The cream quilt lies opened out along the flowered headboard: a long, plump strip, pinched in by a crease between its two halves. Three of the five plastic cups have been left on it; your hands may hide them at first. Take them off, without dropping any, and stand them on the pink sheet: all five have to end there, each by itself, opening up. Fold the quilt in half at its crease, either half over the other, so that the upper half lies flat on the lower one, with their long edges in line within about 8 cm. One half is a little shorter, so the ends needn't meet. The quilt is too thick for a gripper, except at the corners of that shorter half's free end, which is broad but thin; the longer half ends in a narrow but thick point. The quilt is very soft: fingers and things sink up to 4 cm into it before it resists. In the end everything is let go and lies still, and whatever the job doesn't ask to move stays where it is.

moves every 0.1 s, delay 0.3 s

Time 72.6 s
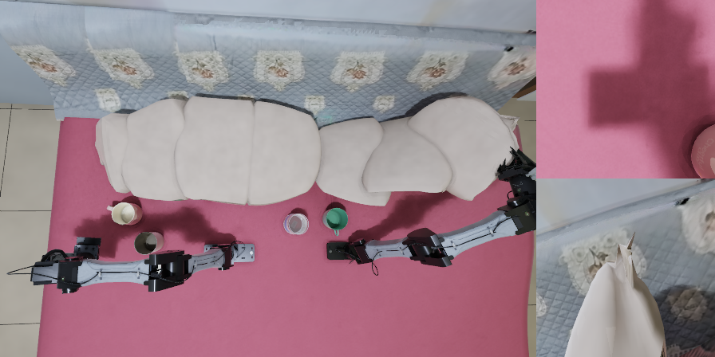C580 R695692310500520598597524495029 L372769224476596515506487599092

R479496509497500479490 L506522465499492491500
R479497509497500479490 L505522465499492492500
R479500510496501479490 L505520464499492493500
R475500513496501477490 L506521457499490492500
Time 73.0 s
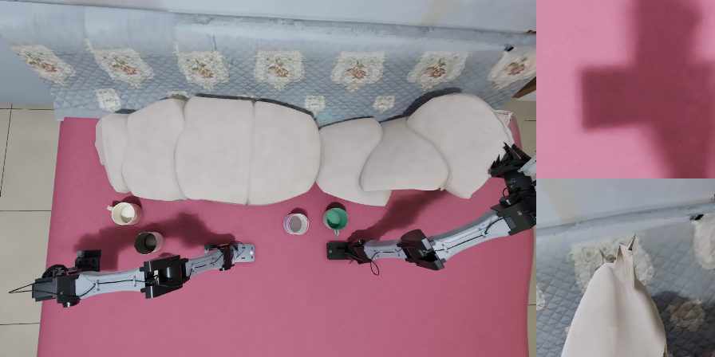C580 R685687312501521598599510496028 L374773214481597512496487599092

R482502511496501480490 L506519465499492493500
R480502511496501479490 L506520466499493493500
R476503512496501477490 L507519467499493493500
R472502512495501475490 L508520464499492493500
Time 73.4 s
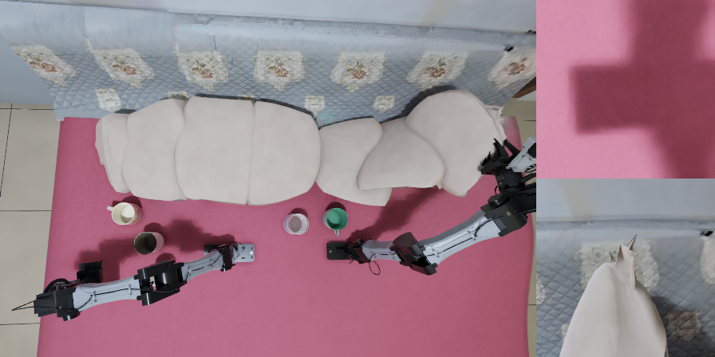C580 R675683313504521598600495497028 L375778203486599510486488598092

R469500511496500474490 L507517473500494494500
R469501511496501474490 L505512484500497496500
R469502511496502474490 L502507493
R470503512497502474490 L502506496
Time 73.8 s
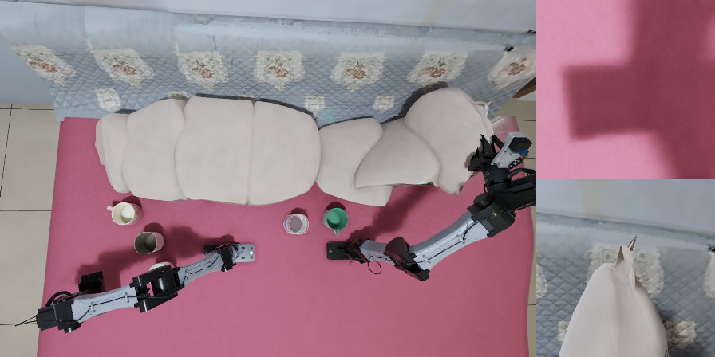C580 R663680315505522597598480499028 L377782194490599508479490597092

R471505512497503473490 L502506496
R472505513497504473490 L502506496
R484506512496504478490 L501505496
R485505511497505478490 L502504496
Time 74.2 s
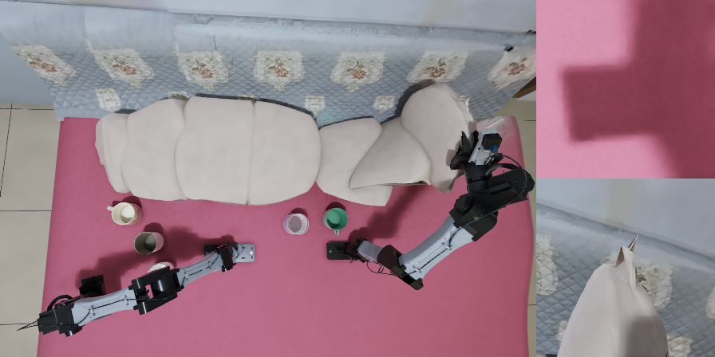C580 R647678316506521597593463502027 L377783193491599508478491597092

R481505511497505477490 L501502497
R471504511497504474490
R482503509498505477490
R483503509498505477490
